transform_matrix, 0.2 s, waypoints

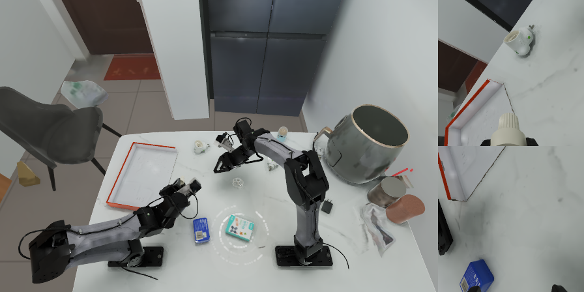R 312 -4 120, -18 73 -66, 55 -48 -68, 51. L 241 147 141, 91 -11 -39, -38 -58 -72, 24. Camera -166 -24 980, 57 2 -82, 0 -100 -3
right matrix: 0.818 0.547 -0.181 0.312 0.485 -0.484 0.729 -0.004 0.311 -0.683 -0.661 0.120; gripper: 0.051
left matrix: 0.151 -0.376 0.914 0.241 -0.805 -0.584 -0.108 0.147 0.574 -0.719 -0.390 0.141; gripper: 0.024

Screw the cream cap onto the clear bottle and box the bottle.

right matrix: 0.942 0.104 -0.318 0.303 0.321 -0.554 0.768 0.042 -0.096 -0.826 -0.556 0.144; gripper: 0.050
left matrix: 0.150 -0.376 0.914 0.241 -0.805 -0.583 -0.108 0.147 0.573 -0.720 -0.390 0.141; gripper: 0.000
